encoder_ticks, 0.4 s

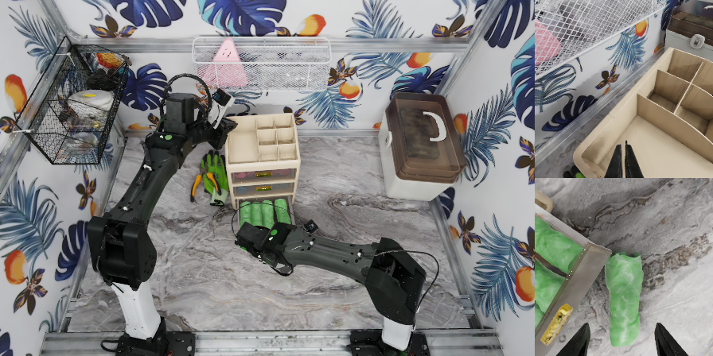R joints 60 108 79 -59 27 113, 243 -37 83, 40 -19 -90, -76 -62 -20, 55. L joints -12 111 105 -23 31 19, 530 113 295, 63 -64 -44, -73 -68 -4, 5. Camera -86 26 944, 56 -1 -83, -1 -100 1
2728,3276,2946,1380,2354,3333,55,1915,3307,3244,1781,2397,2262,5

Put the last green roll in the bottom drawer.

2724,3284,2928,1407,2355,3328,56,1916,3317,3235,1744,2393,2259,5
